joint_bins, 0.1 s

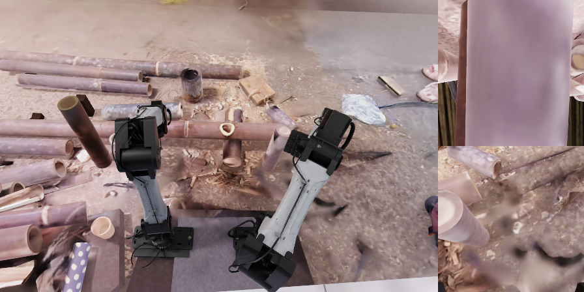R joints -32 53 63 -62 -5 -6, 213 -280 308, 57 -24 -79, -41 -91 -1, 94. L joints 7 108 68 -54 -63 88, 299 351 155, -13 88 -46, -99 -13 5, 54. Camera -184 -1 938, 53 -1 -85, 2 -100 3

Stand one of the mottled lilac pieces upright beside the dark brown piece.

121 150 137 140 111 110 254 128 128 128 128 128 128 251
